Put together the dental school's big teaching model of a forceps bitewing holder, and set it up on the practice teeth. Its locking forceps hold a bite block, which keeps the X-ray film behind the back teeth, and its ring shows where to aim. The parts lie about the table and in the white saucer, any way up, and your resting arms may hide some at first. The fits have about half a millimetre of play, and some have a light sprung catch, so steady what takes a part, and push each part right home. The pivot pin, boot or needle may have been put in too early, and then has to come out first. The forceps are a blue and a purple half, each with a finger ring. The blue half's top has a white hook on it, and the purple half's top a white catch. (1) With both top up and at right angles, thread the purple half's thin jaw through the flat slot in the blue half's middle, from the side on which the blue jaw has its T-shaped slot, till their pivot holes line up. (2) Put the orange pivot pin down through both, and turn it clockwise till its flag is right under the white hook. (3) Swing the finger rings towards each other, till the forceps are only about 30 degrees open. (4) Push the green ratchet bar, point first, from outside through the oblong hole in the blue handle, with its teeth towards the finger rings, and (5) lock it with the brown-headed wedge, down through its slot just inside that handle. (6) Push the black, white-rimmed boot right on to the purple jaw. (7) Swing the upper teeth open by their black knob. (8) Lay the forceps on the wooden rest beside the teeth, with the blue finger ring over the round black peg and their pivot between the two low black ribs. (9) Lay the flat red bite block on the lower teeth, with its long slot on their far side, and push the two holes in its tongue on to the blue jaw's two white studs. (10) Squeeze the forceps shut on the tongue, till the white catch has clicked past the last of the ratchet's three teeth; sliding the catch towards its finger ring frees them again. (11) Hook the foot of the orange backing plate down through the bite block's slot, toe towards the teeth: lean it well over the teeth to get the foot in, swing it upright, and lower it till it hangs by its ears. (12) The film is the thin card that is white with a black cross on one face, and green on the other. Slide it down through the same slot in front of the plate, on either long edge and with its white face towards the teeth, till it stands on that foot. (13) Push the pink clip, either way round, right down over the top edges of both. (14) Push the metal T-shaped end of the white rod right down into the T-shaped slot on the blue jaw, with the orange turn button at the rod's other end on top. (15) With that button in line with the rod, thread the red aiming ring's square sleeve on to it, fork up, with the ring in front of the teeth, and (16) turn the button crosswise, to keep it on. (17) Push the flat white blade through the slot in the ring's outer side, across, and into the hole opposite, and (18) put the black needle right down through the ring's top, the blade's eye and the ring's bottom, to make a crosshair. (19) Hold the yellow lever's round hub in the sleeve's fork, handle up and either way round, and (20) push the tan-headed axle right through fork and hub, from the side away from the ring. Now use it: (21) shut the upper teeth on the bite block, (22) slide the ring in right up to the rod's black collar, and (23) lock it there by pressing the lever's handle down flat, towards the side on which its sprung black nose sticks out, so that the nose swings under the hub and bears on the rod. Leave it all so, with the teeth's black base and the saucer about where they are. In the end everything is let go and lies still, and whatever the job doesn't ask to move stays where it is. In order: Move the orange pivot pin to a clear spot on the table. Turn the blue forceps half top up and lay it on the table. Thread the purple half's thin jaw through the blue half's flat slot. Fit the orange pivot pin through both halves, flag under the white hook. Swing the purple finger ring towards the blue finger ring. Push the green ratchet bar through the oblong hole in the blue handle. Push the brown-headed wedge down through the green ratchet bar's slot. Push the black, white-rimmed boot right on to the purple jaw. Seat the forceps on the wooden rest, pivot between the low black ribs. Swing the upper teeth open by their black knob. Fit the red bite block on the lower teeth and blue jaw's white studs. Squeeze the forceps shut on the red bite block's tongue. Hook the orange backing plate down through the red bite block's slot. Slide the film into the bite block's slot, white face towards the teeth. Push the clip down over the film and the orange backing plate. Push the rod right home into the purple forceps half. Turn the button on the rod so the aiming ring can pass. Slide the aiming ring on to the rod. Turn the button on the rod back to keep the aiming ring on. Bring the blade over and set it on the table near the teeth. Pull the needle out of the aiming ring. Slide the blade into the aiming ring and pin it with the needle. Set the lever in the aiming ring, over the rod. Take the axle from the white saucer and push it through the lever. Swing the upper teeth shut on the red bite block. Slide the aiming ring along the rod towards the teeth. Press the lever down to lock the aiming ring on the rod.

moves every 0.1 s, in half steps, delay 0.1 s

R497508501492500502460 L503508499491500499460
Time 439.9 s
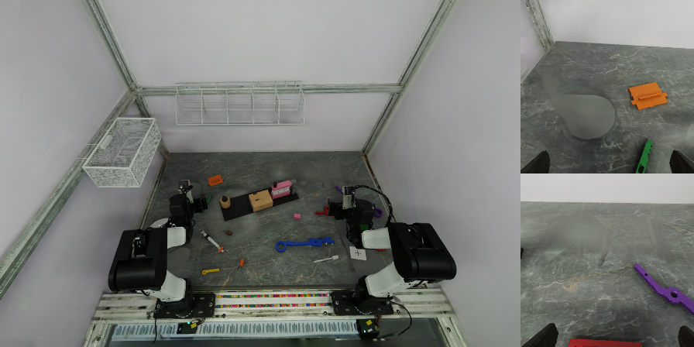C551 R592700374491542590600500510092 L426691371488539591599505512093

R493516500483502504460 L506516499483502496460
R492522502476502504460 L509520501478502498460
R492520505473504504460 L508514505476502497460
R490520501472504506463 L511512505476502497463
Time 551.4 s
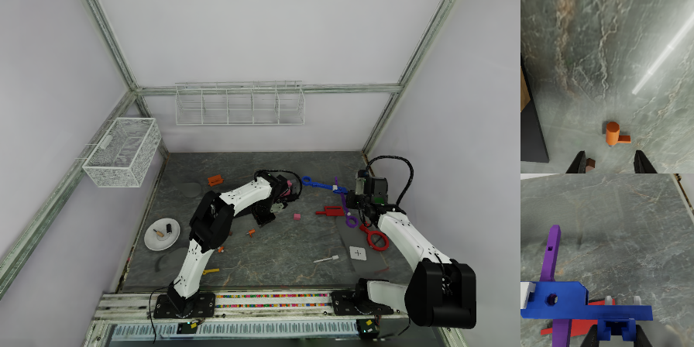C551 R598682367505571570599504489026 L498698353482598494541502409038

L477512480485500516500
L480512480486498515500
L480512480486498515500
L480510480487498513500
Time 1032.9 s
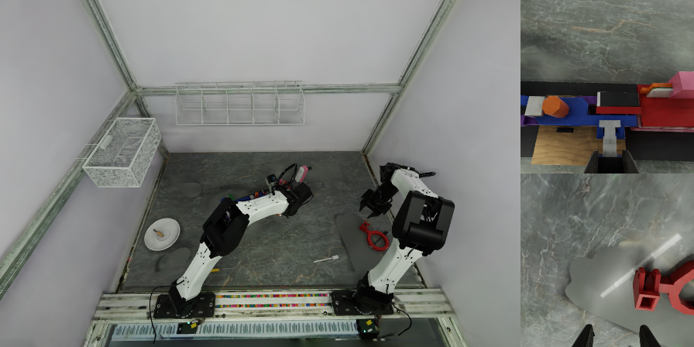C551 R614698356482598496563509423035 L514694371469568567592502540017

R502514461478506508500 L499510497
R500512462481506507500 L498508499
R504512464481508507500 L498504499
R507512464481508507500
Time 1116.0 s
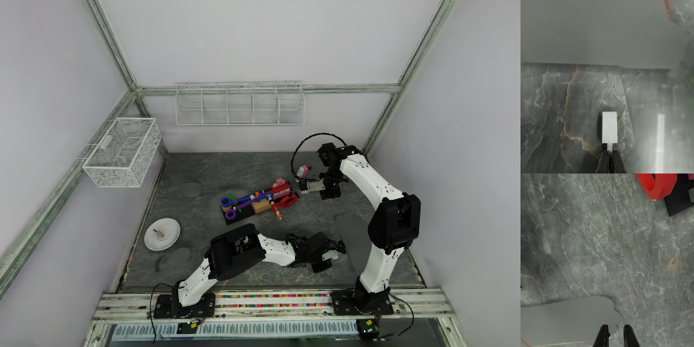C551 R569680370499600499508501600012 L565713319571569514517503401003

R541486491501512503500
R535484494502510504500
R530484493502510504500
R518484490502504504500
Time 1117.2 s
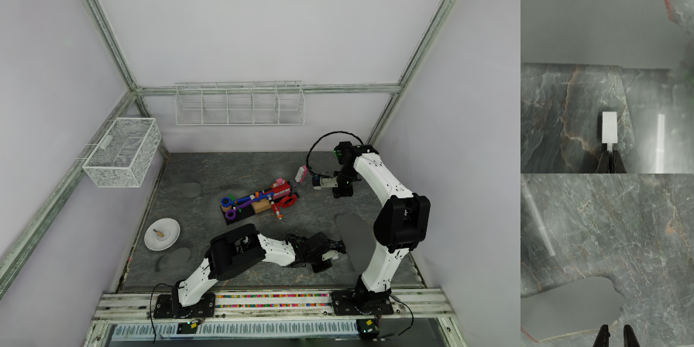C551 R580680371499600499520502598012 L565713319571569514517503401003

R499484487
R499484487
R499484487
R499486487
R499492490
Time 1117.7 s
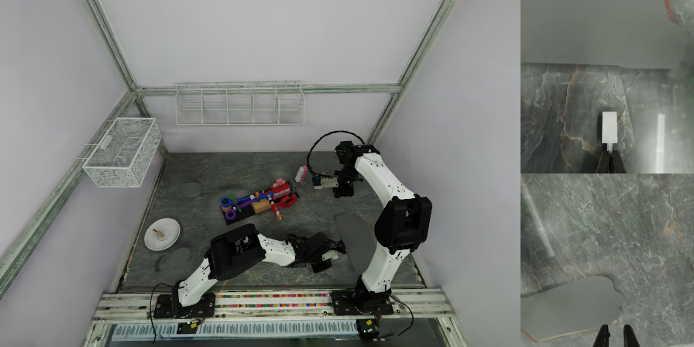C551 R580678370498600501519500598012 L565713319571569514517503401003

R500500493
R500504496
R499504497
hold
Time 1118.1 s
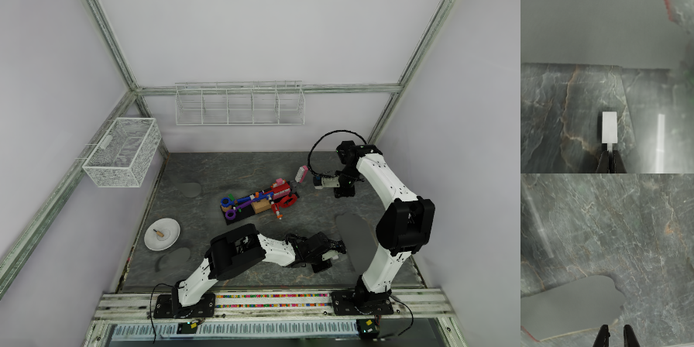C551 R580677370497600500519500598012 L565713319571569514517503401003

hold
R500504500 L492478495492500502498
L484456488483500504498
L473432502474496500498
L473410516469492489498
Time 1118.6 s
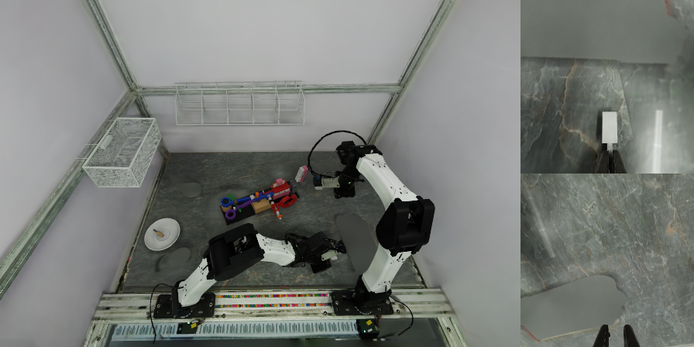C551 R580678369497600500519501598012 L562712317567573511516499401003

L480392535467490477498
L475386546466486471498
L470392543465486470498
L473410530467490474498
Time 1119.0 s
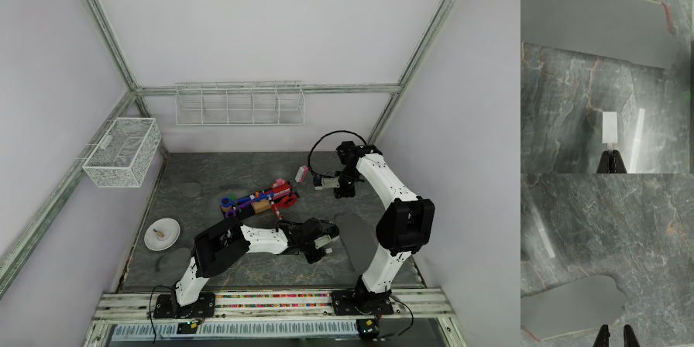C551 R580678369497600500519501598012 L555702325570571505525482405003

L473412530468492472498
L471412534468492472498
L474416533472492473498
L472410539473490471498
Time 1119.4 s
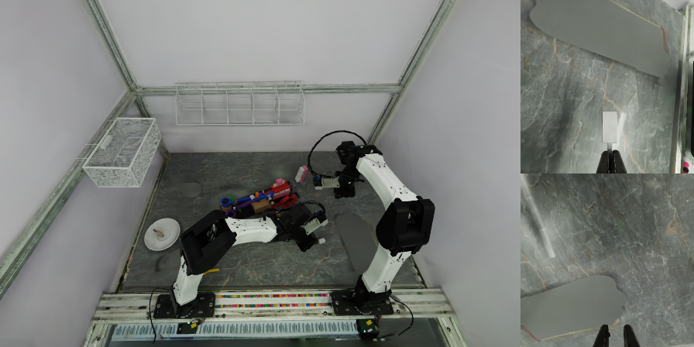C551 R580678369497600500519501598012 L547695331574567500531465411003

L470408540472490470498
L473414535475492472498
L467412541474492469498
L464412541474492469498
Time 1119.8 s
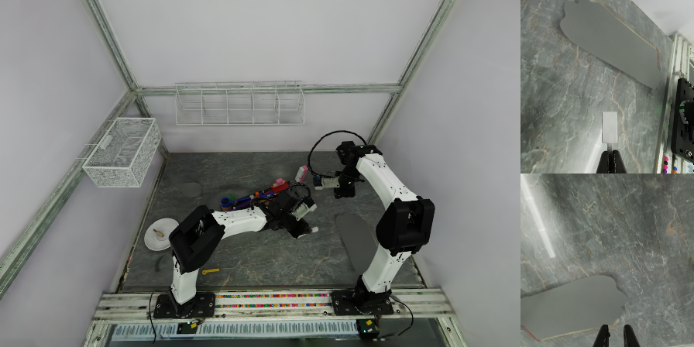C551 R580678369497600500519501598012 L541689338578562497535451420003

L469416537476494470498
L465414539477494469498
L464412541477494469498
L467412541482496469498
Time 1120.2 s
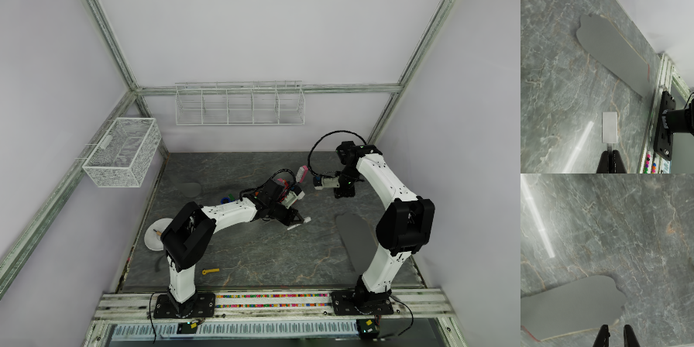C551 R580678369497600500519501598012 L533685345583555494537437432003

R490496501508494503525 L483420527491498473498
R480492501516486505525 L501428510501504477498
R473486502523480508513 L513432501506506480498
R468470506533474512500 L516434501510506480498
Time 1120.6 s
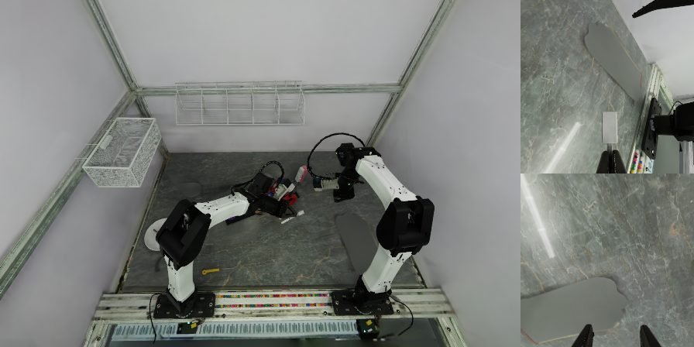C551 R579680369497600501516500599036 L528683349585552493537430439003

R458458495538470515500 L515436503512504481498
R454458483537466517500 L516436505512504481498
R447458478539462518500 L516442505514504483498
R444458480541458517500 L513456506511504486498
